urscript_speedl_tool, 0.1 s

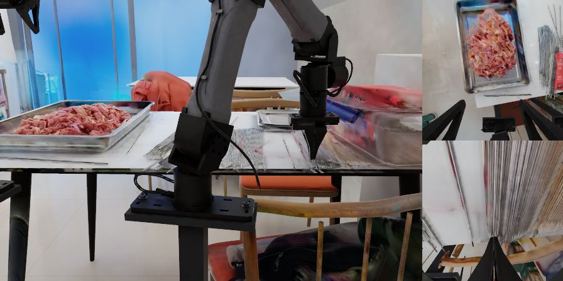R 229 235 761, 5 100 -4, 99 -5 -9, 1. L -471 -43 898, 11 88 46, 98 -1 -20, 92. Camera 262, 0 26 97, 100 0 0

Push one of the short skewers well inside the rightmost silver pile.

speedl(in_tool([0.000, 0.000, 0.000, 0.00, 0.00, 0.00]), a=5) # right
rq_move(255) # right
speedl(in_tool([0.000, 0.000, 0.000, 0.00, 0.00, 0.00]), a=5) # left
rq_move(0) # left
